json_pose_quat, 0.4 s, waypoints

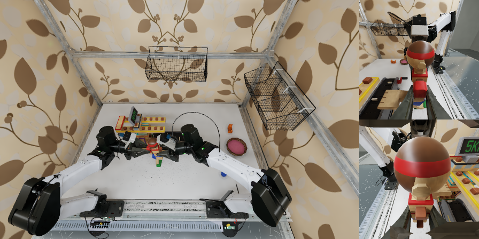R 207 22 234, 4 93 -36, 100 -5 -1, 31. L 210 74 250, -7 -100 -5, -100 7 1, 23. Camera -112 -76 867, 63 1 -78, 1 -100 0
{"right": {"position": [0.207, 0.022, 0.234], "rotation": [0.392, -0.598, -0.569, -0.407], "gripper": 0.031}, "left": {"position": [0.210, 0.074, 0.250], "rotation": [0.507, 0.498, -0.526, 0.467], "gripper": 0.023}}

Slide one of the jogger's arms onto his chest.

{"right": {"position": [0.205, 0.026, 0.234], "rotation": [0.393, -0.592, -0.572, -0.409], "gripper": 0.006}, "left": {"position": [0.207, 0.068, 0.252], "rotation": [0.507, 0.494, -0.530, 0.468], "gripper": 0.000}}
